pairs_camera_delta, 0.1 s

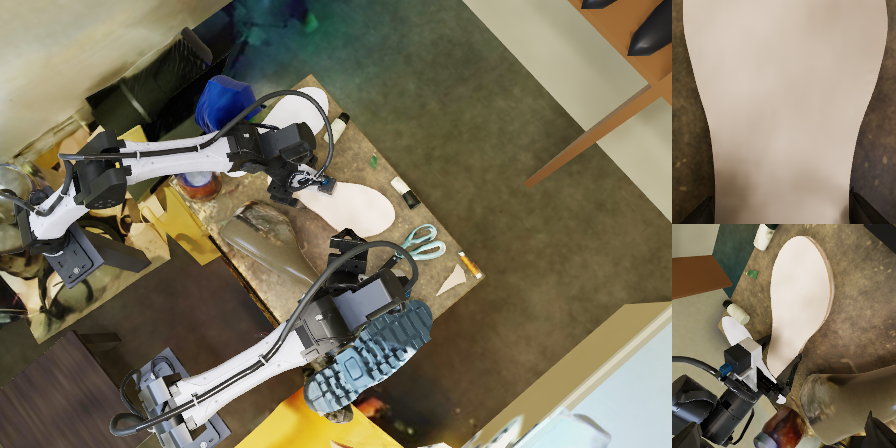R 16 57 961, 5 -47 88, -13 87 48, 91. L -61 -76 1176, 45 35 82, -38 91 -17, 73. Camera 1165, 0 -18 -98

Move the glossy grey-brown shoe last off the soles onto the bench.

R: rotation rx=+0.0 ry=-0.1 rz=+0.0 grip=+1 | L: position x=-2 y=+0 z=+0 rotation rx=+0.5 ry=+0.0 rz=-0.6 grip=-41
